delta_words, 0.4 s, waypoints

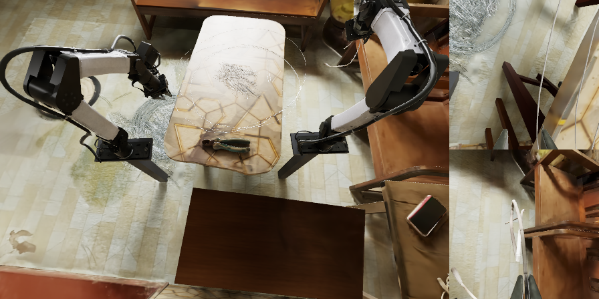R 498 559 666, 44 72 54, 87 -49 -6, 3. L -254 751 521, 30 95 10, 91 -32 27, 28. Camera 785, 0 94 34, 100 0 0

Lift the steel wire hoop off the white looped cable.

R right 45 down 39 away 7 tipnear 4 ccw 2 tipright 4 close 3 L left 10 up 40 away 5 tipaway 2 tipright 1 close 1
